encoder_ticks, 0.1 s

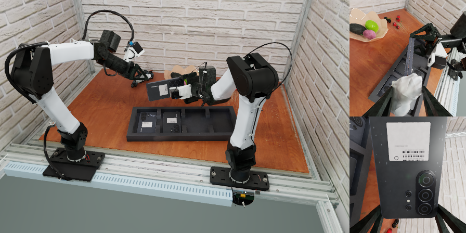R joints 29 88 36 37 -15 -90, 360 -50 160, 68 68 -27, 24 14 96, 78. L joints -17 73 59 -34 38 11, 289 106 227, 33 -75 -57, -75 -58 32, 49. Camera -601 -174 701, 80 13 -59, 16 -99 0
2380,3053,2454,2468,1875,1022,78,1854,2877,2720,1666,2486,2171,49

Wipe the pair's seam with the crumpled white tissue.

2379,3052,2453,2465,1876,1021,38,1795,2923,2744,1788,2449,2122,6
